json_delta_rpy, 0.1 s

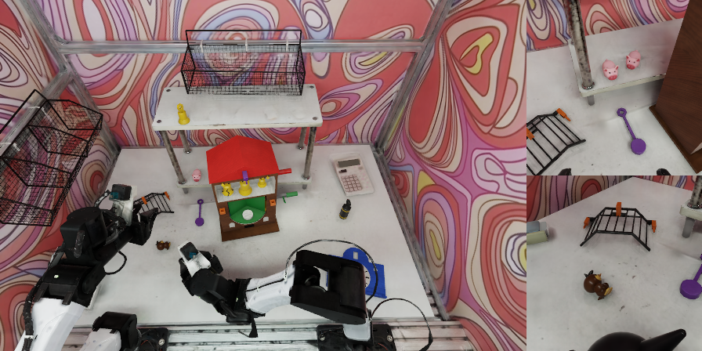R 190 151 122, 70 65 -30, 67 -74 -2, 40. L 264 246 257, 88 -24 -42, -27 -96 0, 43. Camera -123 -58 873, 63 -1 -78, -2 -100 -1

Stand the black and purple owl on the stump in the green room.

{"right": {"position": {"x": 12.6, "y": -21.3, "z": 7.2}, "rotation": {"roll": 0.0, "pitch": 0.0, "yaw": -4.8}, "grip": 0.34}}
